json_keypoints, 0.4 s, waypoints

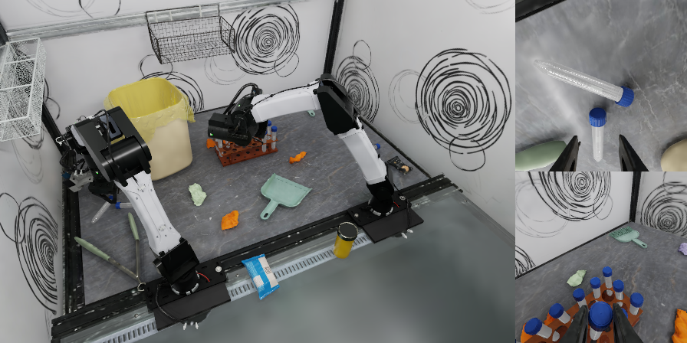R 388 -60 176, 77 -57 -29, -62 -78 -12, 20. L 342 433 56, 2 1 -100, 94 -34 1, 35. Camera -439 297 792, 66 -29 -69, -40 -92 0
{"right": {"points": [295.9, 8.1, 211.2, 400.9, -44.0, 178.5, 376.0, -75.4, 173.7]}, "left": {"points": [340.1, 432.3, 176.0, 367.8, 424.2, 56.4, 316.4, 442.7, 55.7]}}

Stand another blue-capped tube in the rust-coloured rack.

{"right": {"points": [296.0, 7.9, 210.9, 396.8, -49.5, 177.5, 380.3, -70.4, 174.2]}, "left": {"points": [339.4, 431.3, 174.2, 366.2, 422.5, 54.3, 313.7, 441.4, 54.2]}}
